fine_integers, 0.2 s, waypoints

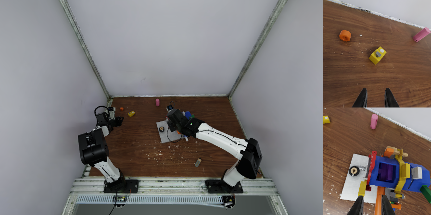R 331 -12 222, 71 17 -69, 38 -91 17, 26. L 443 380 93, 79 -31 -53, -12 -93 36, 26. Camera -130 49 910, 64 2 -77, 0 -100 -2
33097,-1191,22206,-28062,-6621,-12464,2633,44321,38050,9255,24594,724,12479,2623

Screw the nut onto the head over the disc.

33088,-1190,22206,-28060,-6618,-12463,2596,46300,41252,8872,25424,-684,13700,2620
